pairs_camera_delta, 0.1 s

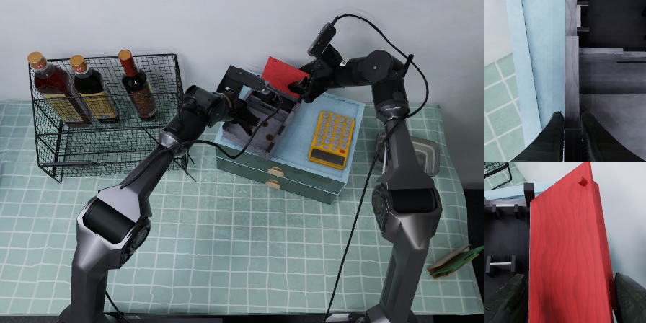R 135 -196 864, -59 -9 80, 54 -78 31, 49. L -10 -126 868, 27 -11 96, 87 46 -20, 8. Camera 937, 1 -43 -90

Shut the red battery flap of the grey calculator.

R: position x=-19 y=+21 z=-18 rotation rx=-3.1 ry=-1.3 rz=-0.1 grip=+1 | L: grip=-8
